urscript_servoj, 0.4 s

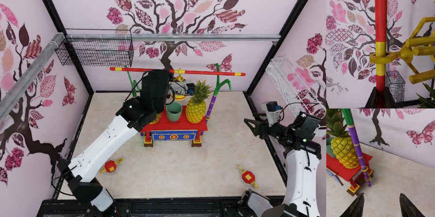R joints -32 60 59 -37 -57 -33, 297 -321 303, 80 49 -34, 52 -85 1, 54. L joints -45 92 110 -25 -34 88, 383 47 483, 97 -20 -10, -9 6 -99, 11. Camera -118 65 880, 63 -1 -77, -1 -100 0
servoj([-0.5552, 1.0413, 1.0257, -0.6496, -0.9872, -0.5834]) # right
rq_move(105) # right
servoj([-0.7898, 1.6027, 1.9230, -0.4427, -0.5989, 1.5416]) # left
rq_move(224) # left

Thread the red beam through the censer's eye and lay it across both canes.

servoj([-0.5538, 1.0403, 1.0224, -0.6573, -0.9872, -0.5827]) # right
servoj([-0.7804, 1.5274, 1.7696, -0.2883, -0.5829, 1.5159]) # left
rq_move(255) # left
